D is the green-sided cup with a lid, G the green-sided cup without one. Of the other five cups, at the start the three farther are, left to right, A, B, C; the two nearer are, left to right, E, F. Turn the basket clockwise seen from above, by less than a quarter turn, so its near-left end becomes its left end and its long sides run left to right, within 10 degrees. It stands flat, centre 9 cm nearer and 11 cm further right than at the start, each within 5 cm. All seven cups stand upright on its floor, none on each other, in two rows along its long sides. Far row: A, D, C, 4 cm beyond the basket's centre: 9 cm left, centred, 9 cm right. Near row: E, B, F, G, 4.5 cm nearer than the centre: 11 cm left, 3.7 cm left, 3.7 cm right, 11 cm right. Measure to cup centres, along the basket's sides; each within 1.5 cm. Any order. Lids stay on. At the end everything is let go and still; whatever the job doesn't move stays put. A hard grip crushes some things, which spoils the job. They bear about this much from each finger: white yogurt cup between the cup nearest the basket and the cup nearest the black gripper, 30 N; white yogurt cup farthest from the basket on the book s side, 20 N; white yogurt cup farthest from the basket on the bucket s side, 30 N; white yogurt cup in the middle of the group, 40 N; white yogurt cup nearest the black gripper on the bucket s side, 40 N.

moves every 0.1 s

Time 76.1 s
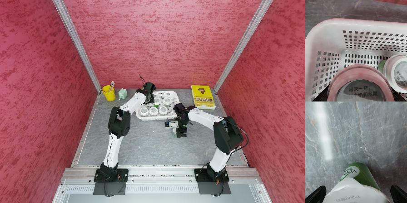C551 R550706353487599497504503600093 L493693412497586552599496513072

R494449501502530507500 L499494506504498500500
R495456499502537507500 L499494505504498500500
R497467498501538507500 L499494505504498499500
R497473500501538506500 L499494505504498499500
R496476502502534505500 L499494504503498500500
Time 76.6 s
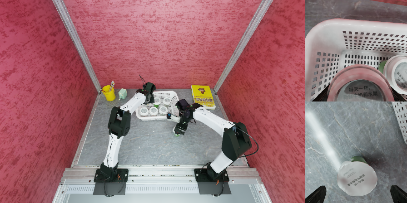C551 R550695353483598505539503592093 L493693412496585552599496513072

R496478503503530504500 L499493505503499500500
R497480504504524504500 L499493505503499500500
R497481506505520504500 L499492505503499500500
R497483506505513504500 L499492505503499500500
R497485506505508503500 L499491505504499500500
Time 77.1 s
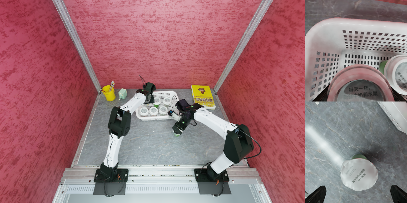C551 R550692352485598509563503578093 L493693412496586552599496513072

R497486505505505503500 L499491505504499500500
R497486505505503503500 L499491505504499500500
R497486505505502503500 L499491505504499500500
R496486505505502503500 L499491505504499499500
R496486505504502504500 L499492504503499499500
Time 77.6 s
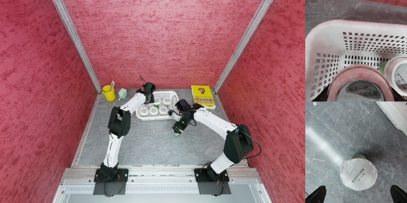C551 R550692352485598509565503576093 L493693413496585553599496513072

R496486505504502504500 L499493503
R496486505504501504500 L499493502
R496486505505501504500 L499493502
R496486505505501504500 L499493502
R496486505505501504500 L499493502
R496486505504501504500 L499493501
R496487505504501504500 L499493501
R496488505504501503500 L499493502
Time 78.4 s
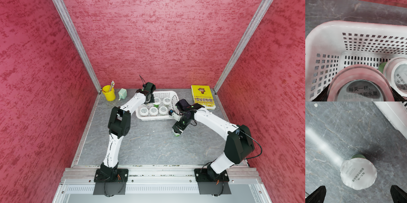C551 R550691352485598510565502576093 L494693413496585553599496513072

R496490505503501503500 L499494502
R496490505503501503500 L499494501
R497490505503501503500 L499494502
R497490504503501503500 L499494501
R497490504503501503500 L499494501
R497490504503501503500 L499494502
R497490504503501503500 L499494501
R497490504503501503500 L499493501
R497491504503501503500 L499494501
R497494503502501502500 L499494501
R498498502 L499494502
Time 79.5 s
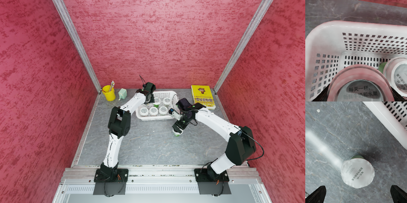C551 R550688353483598513565501576093 L494693413496585553599496513072

R498500502 L499494501
R498500502 L499494501
R500510501 L498501503501499500500
R503520500 L497508504499498501500
R504534499 L497519504497498502500
R504543497 L497529504495498503500
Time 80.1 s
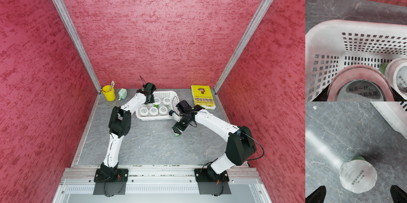C551 R550694352483598513565502576093 L493696413495585552599497514072

R501538500 L496530502495499503500
R499532504 L496524501496499502500
R498523505501500501495 L497512501
R500520503500500500495 L497507501
R501517501498500500494 L497506501499499500514
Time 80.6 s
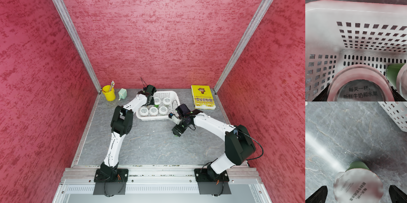C551 R550700353482597515565501576089 L493702414493587549599500514072

R502515499498500499494 L497506500499499501510
R503515497497500499494 L497506500498499501505
R504515497497500499494 L497507499
R504515496496500498494 L497507499
R504514496496500498494 L497508498
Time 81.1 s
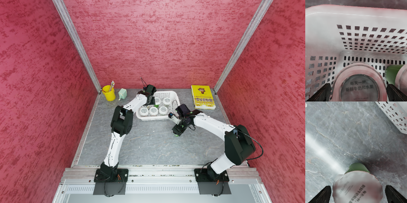C551 R550701354481597516565500576077 L493702414493587550599499514083

R504514496496500498494 L497508498
R504514496496499499494 L497508498
R504514496496500499494 L497508498
R504513496497500499500 L497508498
R504513496497500498500 L496508498
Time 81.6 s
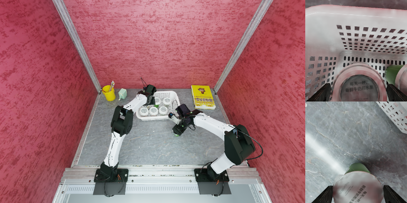C551 R550701354481597516566501576071 L493702414493587550599499514083

R504513496497500498500 L496507497
R504501496497500498507 L497491497499500500500
R504489496497499498500 L498475497
R504467496497499498500 L498451497502500499500
R502446498 L498432497504500498500
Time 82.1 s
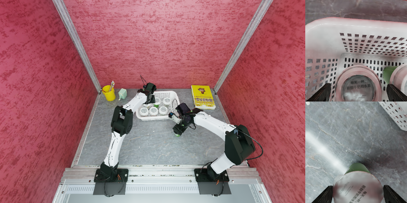C551 R550696353482597513566502575071 L493696416494586551599499515083

R502428500 L489425483502502499512
R504420496 L479421470501504500512
R505428508500492498500 L464437449499508502507
R504439522501484497500 L455457437498511502500
R502472544503474496500 L451482427497514502500
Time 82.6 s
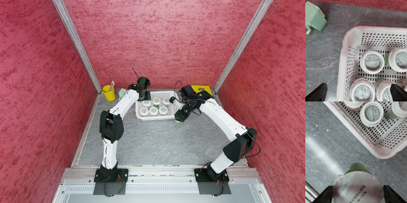C551 R548664363478595522560496580071 L481675401494586551599500511093

R498501558505466496500 L456491434499516500500
R494517562507461497500 L461493439502518499500
R490516566511459500500 L464490443505519498500
R487517560511461503500 L465488442506519497500
R486523554510465504500 L465489442506520497500
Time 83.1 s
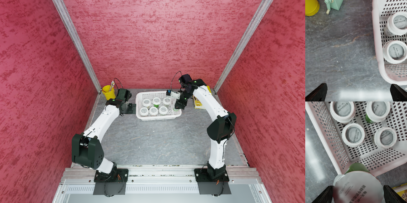C551 R547670388473594520525487596071 L459674374500587550600501498093

R487534537504473503500 L468492444506520497500
R489543523499481501500 L471497446505520498500
R491542512495487500500 L479503453503519498500
R493538508494492500500 L485508458502519498500
R495531506495495501500 L494512466500517498500
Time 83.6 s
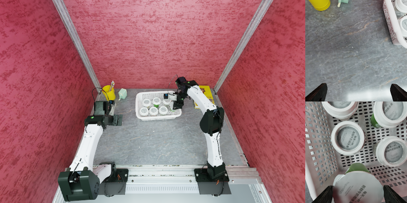C551 R545686396472595510507491599071 L442673356506583555599502487093

R496528503495496501500 L499514472499515498500
R496521503496497501500 L507509482500513497500
R497519502496498501500 L510505488500511497500
R497514502497498501500 L512502492500508497500
R497508501498498502500 L511502493500507497500
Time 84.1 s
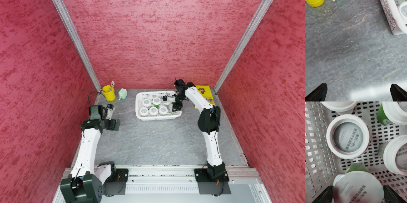C551 R544692396473596506506496600071 L440675352510584554598502479093

R497504501499498502500 L510502493500505497500
R497504501499498502500 L509501493500505497500
R497504501499498502500 L509502493500505497500
R497504501499498502500 L509501493500505497500
R497504501499498502500 L509501494500504497500
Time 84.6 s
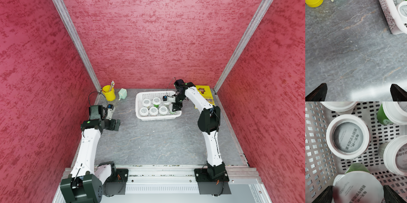C551 R544692396473596506506496600071 L441675352511584553597502478093

R497504501499498502500 L508501494500504497500
R498504501 L508501494500504497500
R499503500 L508501494500504497500
L508501494500504497500
L508501494500504497500
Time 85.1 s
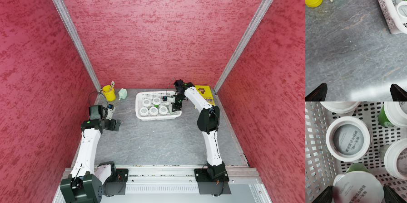C551 R543693397471596505505496600071 L441675351512584553597501477093

L507502494500503498500
L505502495
L503501497
L502501499
L502501499
L502501500
L502501500
L502501499
L502501499
L502501500
L502501499
hold
L502501500
R500505500 L502501500
R500510500498500499500 L502501499
R501518499496500499500 L502501499
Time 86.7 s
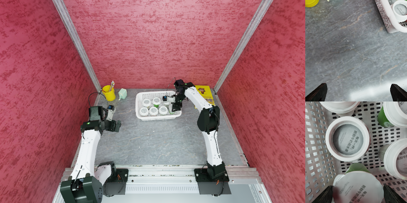C551 R543693397471596505505496600071 L442676350514584553597500475093

R501524499495500498500 L502501500
R501522498495500498500 L502501500
R502516499496500498500
R502510500
R503509500 L502501500
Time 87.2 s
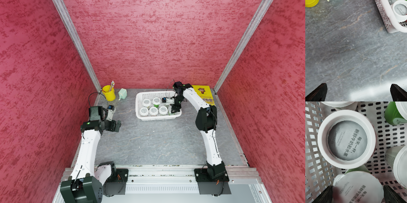C551 R543699397471596500504502600072 L442676350514584553597500475093

R503509499499500498514
R503509499499500498510
R503509499499500498505
R504509498
R504509498
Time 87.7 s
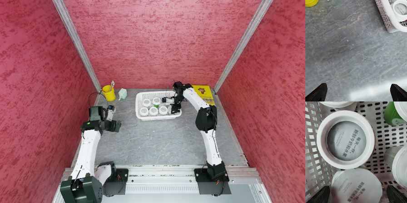C551 R543699397471596500504501600082 L442676350514584553597500475093

R504509498
R504509497498501498500
R503496497501501499500
R503483498503501500500
R503461498509501503500
R503439499515501505500
R504420493515504509512
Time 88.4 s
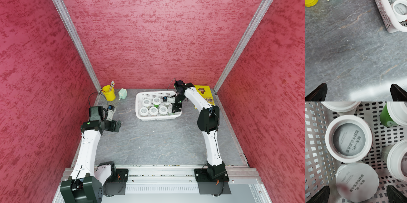C551 R544692396469595506505495600084 L442676350514584553597500475093

R503412489513508513512
R505434476506516518507
R508459464499522523500
R508482458496527525500
R505485465499530527500
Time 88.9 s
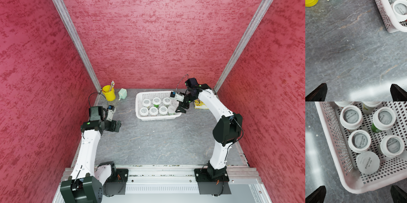C551 R548673383453586518527495596093 L442676350514584553597500475093

R501485471505533528500
R501482475509534528500
R501482479513533526500
R501481485516531523500
R500485492516527520500
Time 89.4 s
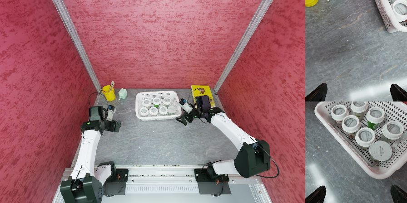C551 R552673366442570542561503579093 L442676350514584553597500475093

R501489496516525516500
R502492501514521512500
R503494503513518510500
R503491508511513507500
R502491509509510505500
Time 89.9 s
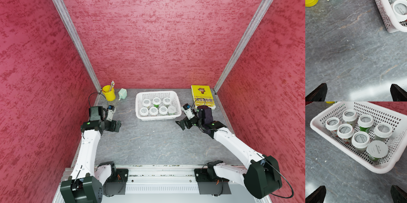C551 R552675362444559558574504567093 L442676350514584553597500475093

R502489509507507503500
R501492506506505502500
R502494504505504501500
R501494504505504501500
R501494503505504501500
R501494503505504501500
R501494503505504501500
